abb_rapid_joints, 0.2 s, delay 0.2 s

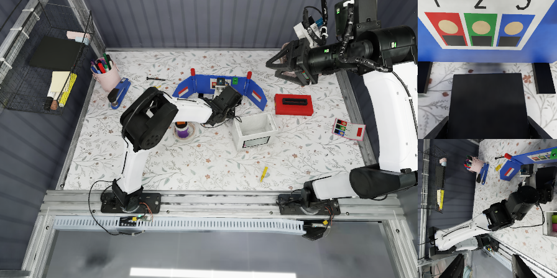R joints 14 78 108 -79 -40 33, 246 -133 393, 32 76 -57, 10 -63 -77, 45. L joints -47 119 74 -8 -28 -34, 395 -8 32, 70 -7 -71, -8 -100 2, 70. Camera -196 23 840, 47 2 -88, 1 -100 -1
T_ROB_R: MoveAbsJ [14.3,77.9,107.8,-79.5,-40.5,32.7], vmax, fine, tool0;
T_ROB_R: g_MoveTo 45.1;
T_ROB_L: MoveAbsJ [-47.5,119.4,74.0,-8.1,-27.7,-34.4], vmax, fine, tool0;
T_ROB_L: g_MoveTo 69.8;

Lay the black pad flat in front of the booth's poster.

T_ROB_R: MoveAbsJ [3.3,86.8,107.9,-89.5,-48.2,54.9], vmax, fine, tool0;
T_ROB_R: g_MoveTo 85.5;
T_ROB_L: MoveAbsJ [-47.5,121.3,71.9,-4.6,-28.8,-33.3], vmax, fine, tool0;
T_ROB_L: g_MoveTo 29.0;
